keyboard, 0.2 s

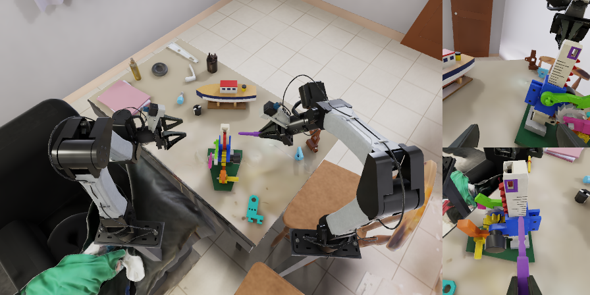R 127 675 470, -82 56 10, 11 -1 99, 10. L -141 712 519, 97 4 25, 25 -19 -95, 69. Camera 857, 0 85 53, 100 1 0

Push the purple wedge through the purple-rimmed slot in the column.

R> a11 r2 w1 j1 x10 L> d6 f4 w2 k7 e1 l2
